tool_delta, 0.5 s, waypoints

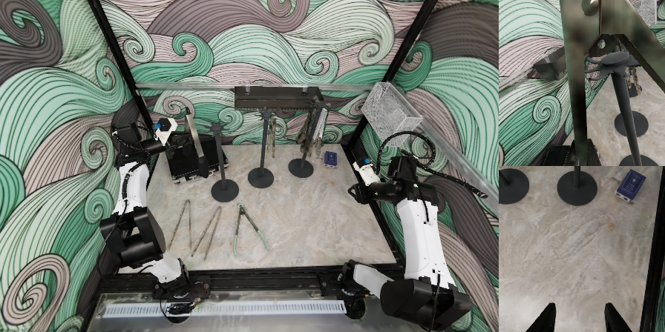R 400 615 417, -14 80 59, 95 -4 29, 43. L -222 488 563, 79 9 61, 55 34 -76, 6. Camera 865, 1 76 65, 100 -1 0

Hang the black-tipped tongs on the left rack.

R490497504504493504501 L508506500496503502494
